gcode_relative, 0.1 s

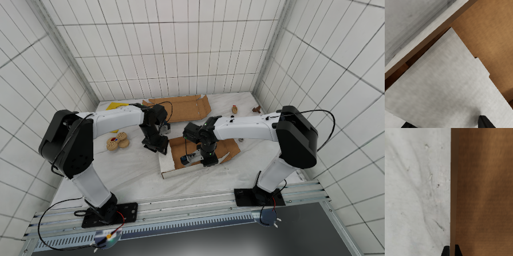R 160 -100 50, 1 -1 -100, 99 16 1, 2. L 237 109 66, -9 -14 -99, -48 -86 16, 51. Camera -164 -1 675, 66 -7 -75, -11 -99 0

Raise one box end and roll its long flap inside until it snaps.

T1 G91 G1 X0.0 Y0.0 Z0.0 A0.0 B0.0 C0.0 S0.0
T2 G91 G1 X-4.3 Y-2.7 Z0.1 A0.6 B-0.2 C3.3 S48.3
